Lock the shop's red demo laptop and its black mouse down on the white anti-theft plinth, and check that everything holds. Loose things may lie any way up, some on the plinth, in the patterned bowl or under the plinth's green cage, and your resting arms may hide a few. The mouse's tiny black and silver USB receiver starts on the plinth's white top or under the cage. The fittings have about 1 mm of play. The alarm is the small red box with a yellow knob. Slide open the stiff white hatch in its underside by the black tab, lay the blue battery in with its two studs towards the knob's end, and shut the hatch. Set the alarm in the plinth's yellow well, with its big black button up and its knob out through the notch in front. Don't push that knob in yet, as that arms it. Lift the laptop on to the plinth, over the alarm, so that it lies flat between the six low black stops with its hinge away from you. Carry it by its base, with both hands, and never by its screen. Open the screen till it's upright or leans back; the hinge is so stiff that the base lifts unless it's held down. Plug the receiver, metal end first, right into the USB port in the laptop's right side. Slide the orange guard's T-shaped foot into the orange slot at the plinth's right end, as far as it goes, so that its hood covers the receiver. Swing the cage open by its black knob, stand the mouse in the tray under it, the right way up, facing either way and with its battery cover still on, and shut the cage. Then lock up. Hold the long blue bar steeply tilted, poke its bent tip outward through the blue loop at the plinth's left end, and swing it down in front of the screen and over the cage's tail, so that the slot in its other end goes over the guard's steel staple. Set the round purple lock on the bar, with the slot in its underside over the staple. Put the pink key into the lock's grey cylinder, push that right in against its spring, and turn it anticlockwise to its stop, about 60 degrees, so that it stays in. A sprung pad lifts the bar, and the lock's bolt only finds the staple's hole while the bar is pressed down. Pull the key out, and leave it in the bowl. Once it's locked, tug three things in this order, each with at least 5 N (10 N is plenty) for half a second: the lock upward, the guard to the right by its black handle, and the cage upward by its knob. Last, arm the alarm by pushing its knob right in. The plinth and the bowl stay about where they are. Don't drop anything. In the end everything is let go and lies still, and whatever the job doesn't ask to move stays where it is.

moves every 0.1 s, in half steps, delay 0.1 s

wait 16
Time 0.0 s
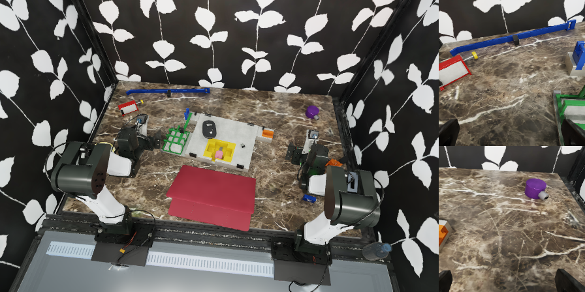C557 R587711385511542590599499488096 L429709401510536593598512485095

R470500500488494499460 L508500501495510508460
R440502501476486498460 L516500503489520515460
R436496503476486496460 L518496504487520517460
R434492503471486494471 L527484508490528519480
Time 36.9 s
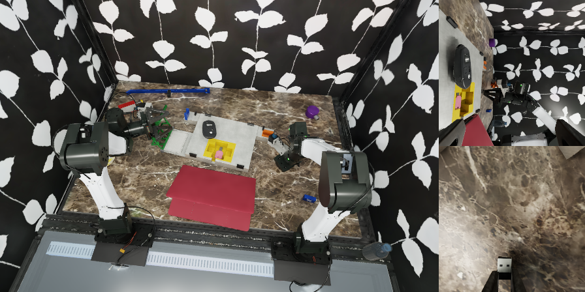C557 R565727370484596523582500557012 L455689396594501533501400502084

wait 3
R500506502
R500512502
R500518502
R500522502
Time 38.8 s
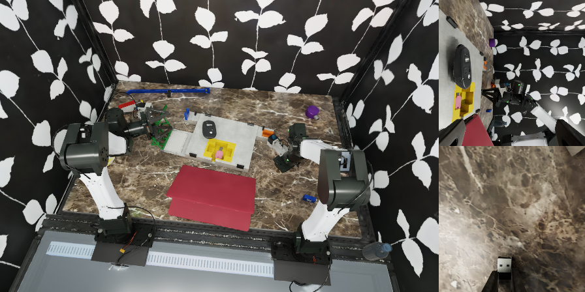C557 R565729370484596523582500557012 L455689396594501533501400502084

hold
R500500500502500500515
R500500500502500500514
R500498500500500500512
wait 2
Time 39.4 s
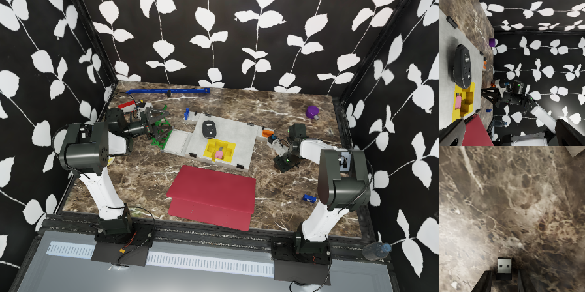C557 R564729370483596524582500557025 L455689396594501533501400502084

hold
R484464503502502500540
R469430511502504500540
R446422523506510501540
R429426536510516503520
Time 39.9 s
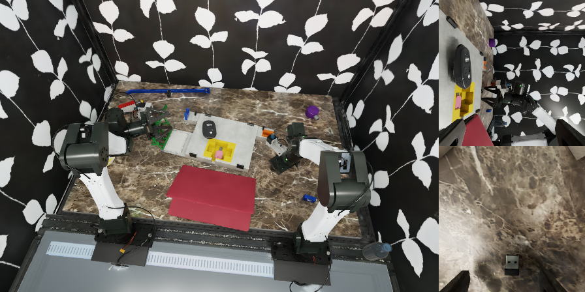C557 R560724371483596523582500557074 L455689396594501533501400502084

R429448534508520503511
R428462530506524503500
R431462538508526503500
R431464542508528503500
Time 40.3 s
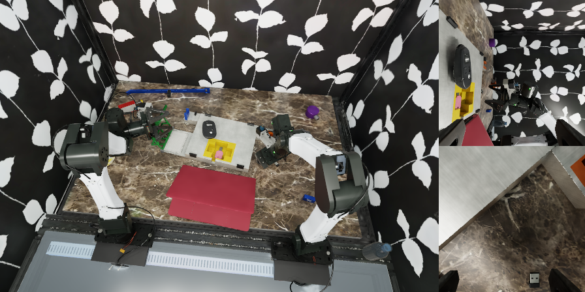C557 R547717374483594528585500552084 L455689396594501533501400502084

R429468544508528503500
R429474542508528501500
R429476540508528501500
R429478542508528501500
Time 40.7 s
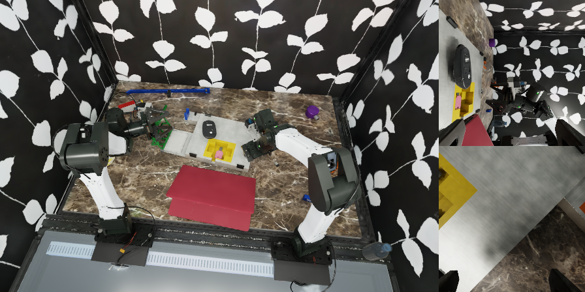C557 R534714379484593533589500545084 L455689396594501533501400502084

R427478544508528503500
R430478546510528503500
R427480544510528503500
R425482544510528503500
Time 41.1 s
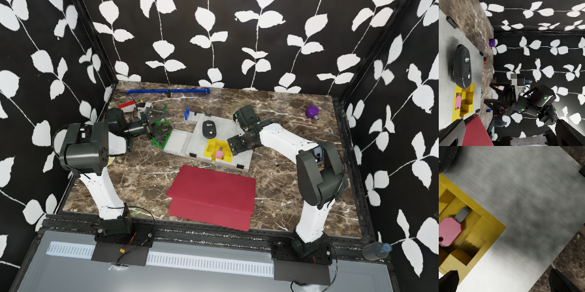C557 R521711384485592537593500537084 L455689396594501533501400502084

R427484544510526501500
R427488544510526501500
R429488542510526501500
R435490539510526501500
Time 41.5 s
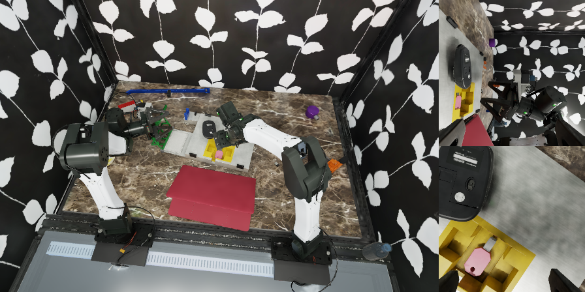C557 R508710389487590542596501528084 L455689396594501533501400502084

R456492532508522501500
R466494527508520499500
R472494526508518499500
R470492529508516499500
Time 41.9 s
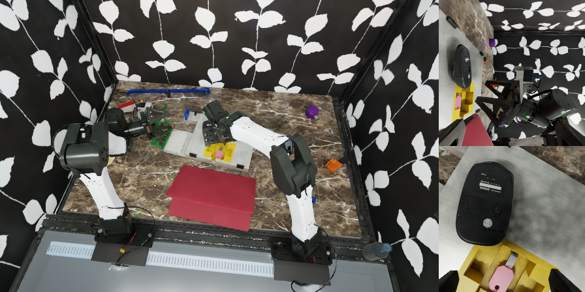C557 R500710392489589544598501521084 L455689396594501533501400502084

R470494525508514499500
R474494520506512500500
R480496520506512498500
R484496519506510498500
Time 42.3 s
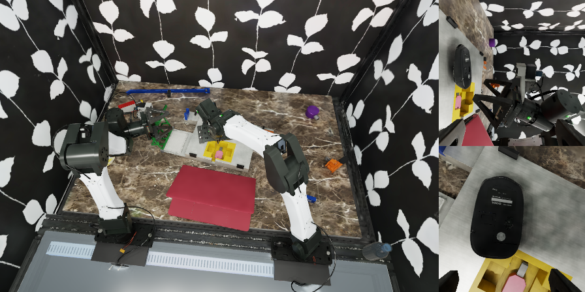C557 R495709394490588546598502517084 L455689396594501533501400502084

R484496519506510498500
R483498517506508498500
R485496517508508499500
R491498515506506498500
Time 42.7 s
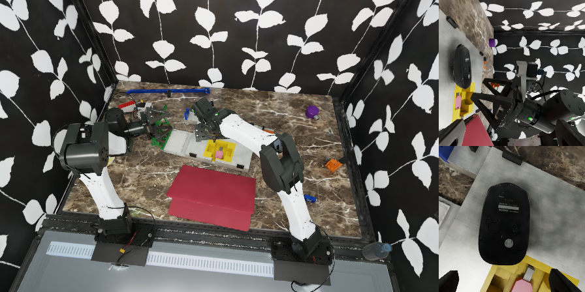C557 R493709395491588547599502515084 L455689396594501533501400502084

R495498512506506498500
R495498514506506498500
R497498514506506498500
R495498512506504498500
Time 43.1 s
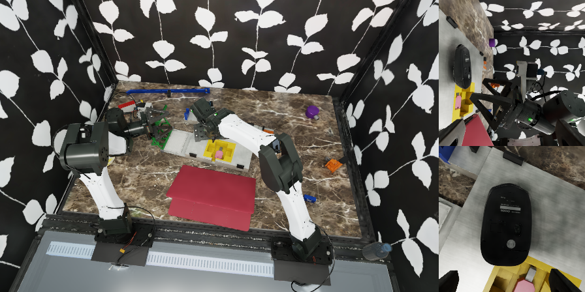C557 R493709395492588547599501514084 L455689396594501533501400502084

R497498510506504500500
R499498506
R499496506
R498498504
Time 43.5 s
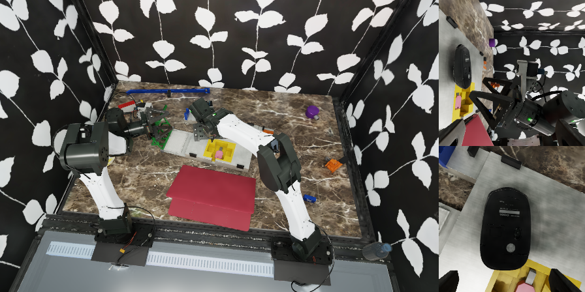C557 R493709396494587549599500512084 L455689396594501533501400502084

R496498504
R498498502
hold
hold
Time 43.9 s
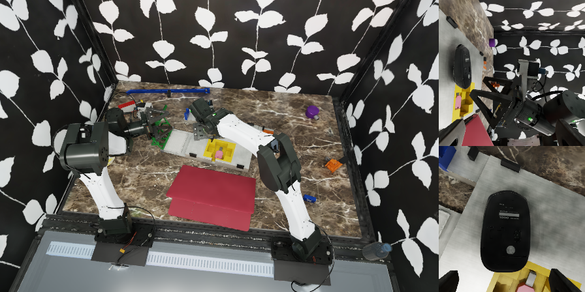C557 R492709397494587550599500512084 L455689396594501533501400502084

hold
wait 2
R502516506496498498500
R503528514494498499500
R503532516494498499500
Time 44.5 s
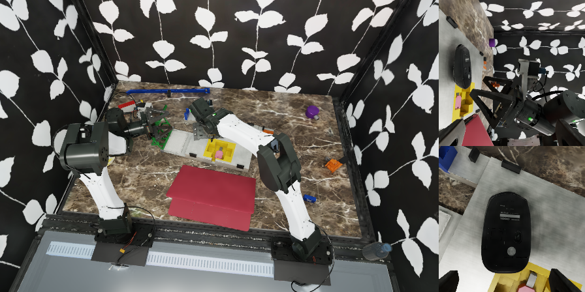C557 R492710397494587549599500512084 L455689396594501533501400502084

R499532516494498500500
R499522518494498500500
R496514520
R496512518496496502500
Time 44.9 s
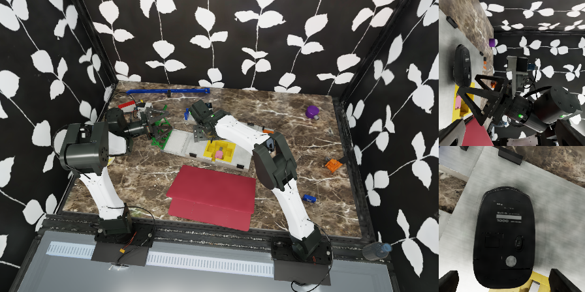C557 R492715399495588548599499512084 L455689396594501533501400502084

R499516510494496502500
R501512508494496502500
R501512510496496502500
R499512512496496502500
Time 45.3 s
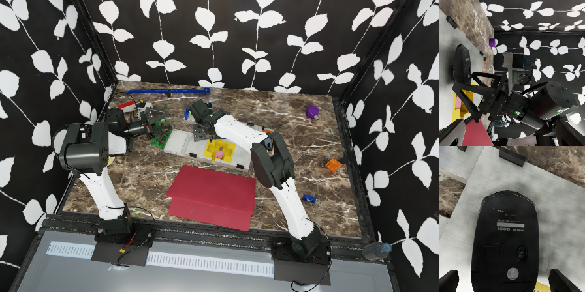C557 R492717400495589546599499512084 L455689396594501533501400502084

R497508510
R497506510
R499502506
R499498506
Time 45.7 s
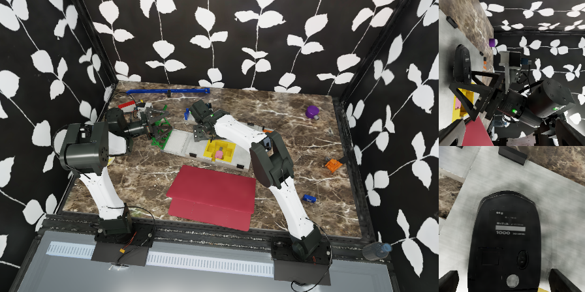C557 R492718400495589546599499512084 L455689396594501533501400502084

R499498506
R500498506
R500500506
hold
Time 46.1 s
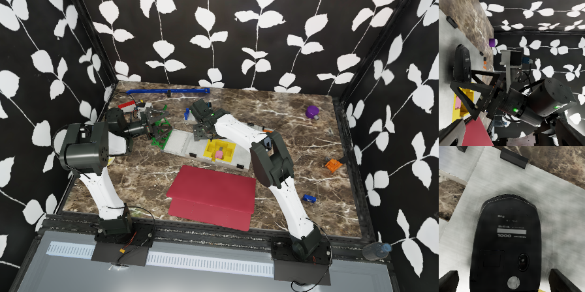C557 R492717401494589546599500513084 L455689396594501533501400502084

hold
R500502496
hold
hold
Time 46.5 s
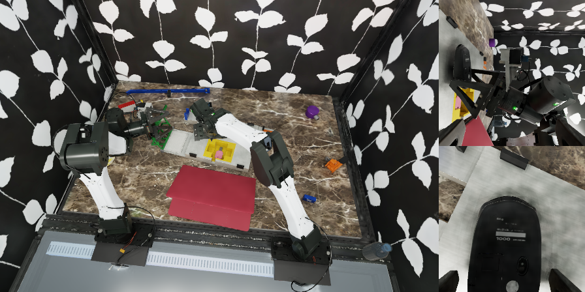C557 R492718402493589545599501514084 L455689396594501533501400502084

hold
R500498498500500500495
R500500498500500500495
R500500498500500500490
R500500498500500498490
R500500498500500500490
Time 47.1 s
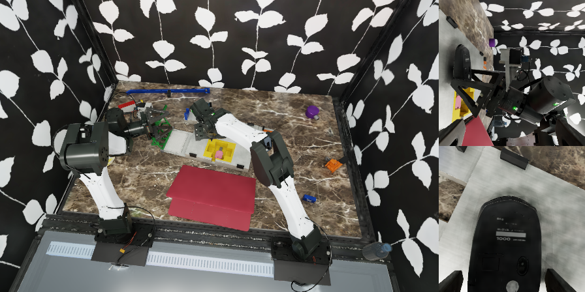C557 R492718402493589545599501514072 L455689396594501533501400502084

R502500498500500500490
R502500500500500500490
R500500500500500500490
R500500498500500500490
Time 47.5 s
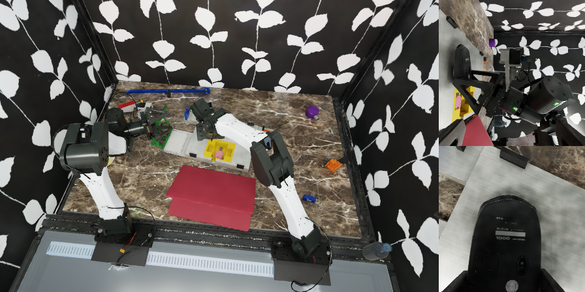C557 R492718401493589545599501514062 L455689396594501533501400502084

R500500500500500500495
R500500500500500500495
R500500500500500500495
R500498500500500500505
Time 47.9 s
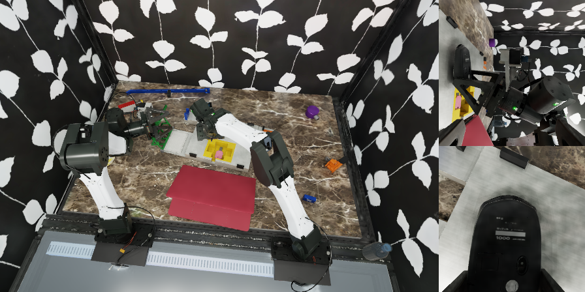C557 R492718401493589545599501514061 L455689396594501533501400502084

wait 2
R500470500499500506500
R498438500499500512500
R498430498499500514500
R496424502500502530500
R493422507502504544500
R491420507503506556500
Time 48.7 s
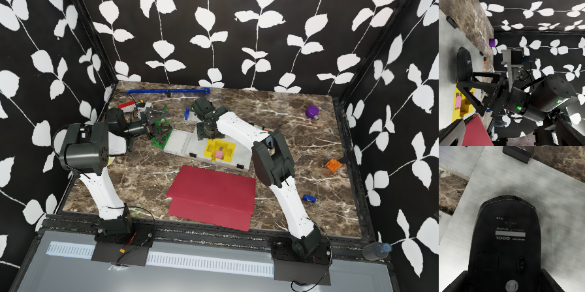C557 R492715399487591540599508514061 L455689396594501533501400502084

R485424511505506562500
R477428512505506564500
R469428515507504566500
R467424515508504568500
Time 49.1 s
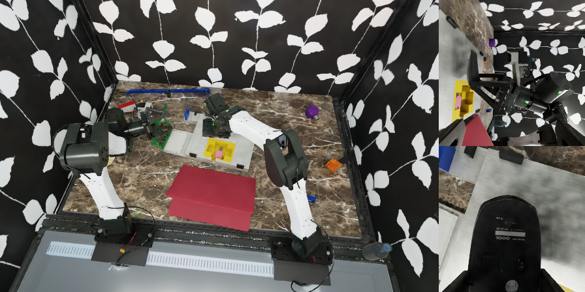C557 R494712399468587538595531508061 L455689396594501533501400502084

R467420515510502567500
R467414517510502569500
R467410519510502569500
R469410517510502571500
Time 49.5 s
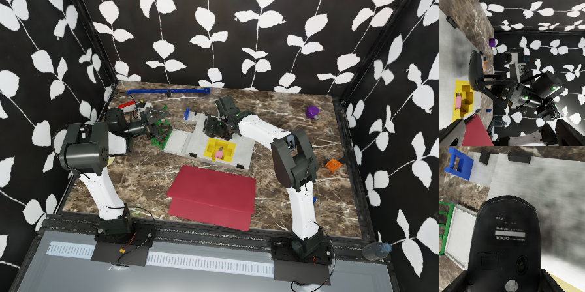C557 R492710399448577537583555503061 L455689396594501533501400502084

R469408517512502571500
R471406514512502571500
R471400514512502571500
R471394514514502571500
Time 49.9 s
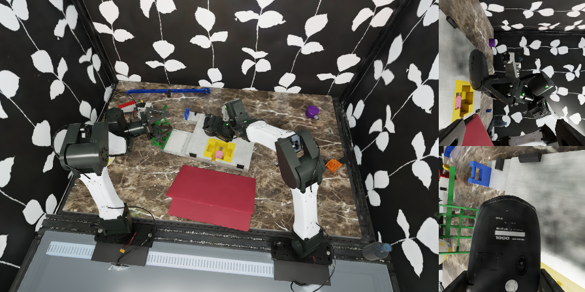C557 R491708399431562538566575497061 L455689396594501533501400502084

R475392514514500571500
R477390514516500571500
R479388512516500571500
R481394510516500567500 L529498510
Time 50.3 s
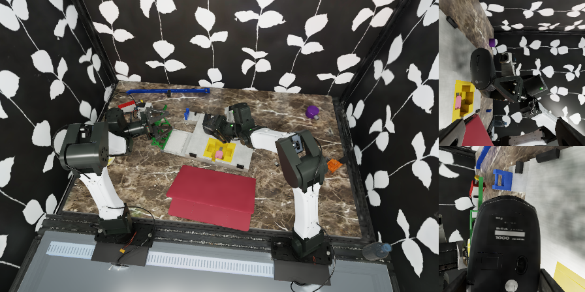C557 R489703400418541541542590493061 L455689396594501533501400502084

R485404507515500559500 L551498516500502500500
R487418507514498551500 L566498521
R493438507513498537500 L554498520
R494454504511498531500 L540504525
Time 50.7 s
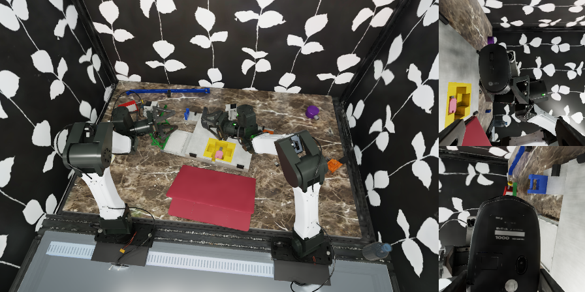C557 R487694401412521543520598495061 L463687397595501531501400500084

R498464500508498527500 L532508523
R498466498508498525500 L532506523
R498470498508498523500 L534506519
R498470498508498519500 L528506518
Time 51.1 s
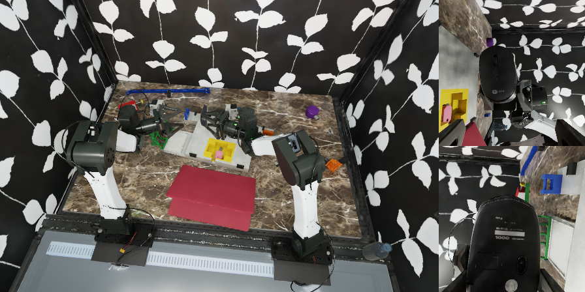C557 R486693401411513544511599494061 L468687399595501532501400500084

R498472498509498517500 L524508518
R498474496509498517500 L521508516
R498476496509498515500 L523508516
R498480496507498515500 L523506514496502498500
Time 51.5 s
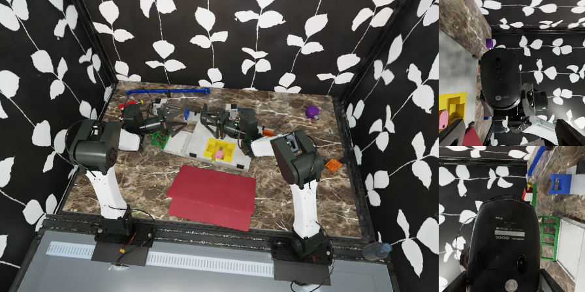C557 R486691401411507544505600494061 L471688400595501532501400500084

R498480496507496513500 L519506512
R498480496509496509500 L513508511
R498482494509496507500 L509506507
R500482496509498507500 L509506507
